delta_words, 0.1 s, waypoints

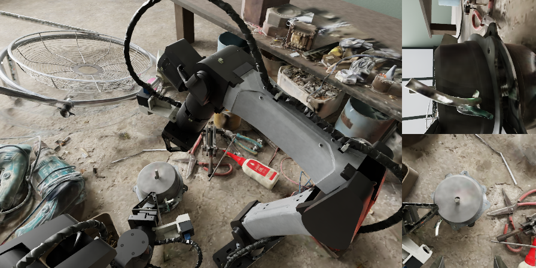R -57 441 375, -39 90 19, 42 -1 91, 44. L -124 621 315, 9 20 98, 5 98 -20, 51. Camera 702, 0 74 67, 100 0 0

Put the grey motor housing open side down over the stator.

R right 35 down 3 away 30 tipaway 1 cw 11 tipleft 1 close 1 L left 1 down 1 near 2 tipaway 0 close 41
